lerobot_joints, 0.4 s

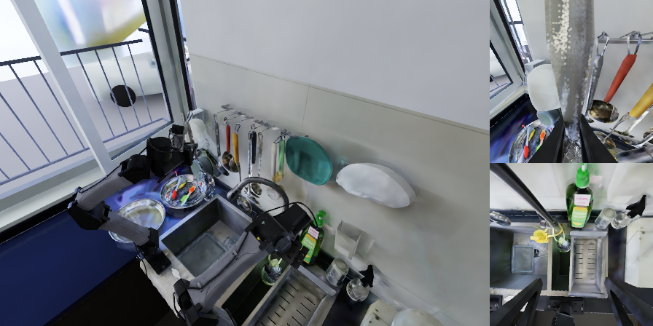R joints -12 77 98 -85 -7 -12, 273 -265 315, 45 3 -89, 4 -100 -2, 92. L joints -31 60 87 -38 -48 -10, 292 203 492, 94 30 -13, 30 -95 1, 20. Camera -95 -428 984, 57 52 -63, 67 -74 -1
{"right_j1.pos": -12.1, "right_j2.pos": 76.6, "right_j3.pos": 98.4, "right_j4.pos": -85.0, "right_j5.pos": -6.6, "right_j6.pos": -12.3, "right_grip.pos": 100, "left_j1.pos": -31.1, "left_j2.pos": 59.6, "left_j3.pos": 86.9, "left_j4.pos": -38.5, "left_j5.pos": -47.7, "left_j6.pos": -9.7, "left_grip.pos": 22}

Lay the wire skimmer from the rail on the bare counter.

{"right_j1.pos": -12.1, "right_j2.pos": 76.6, "right_j3.pos": 98.4, "right_j4.pos": -85.0, "right_j5.pos": -6.6, "right_j6.pos": -12.3, "right_grip.pos": 100, "left_j1.pos": 6.1, "left_j2.pos": 58.0, "left_j3.pos": 97.7, "left_j4.pos": -55.4, "left_j5.pos": -21.1, "left_j6.pos": -4.7, "left_grip.pos": 0}
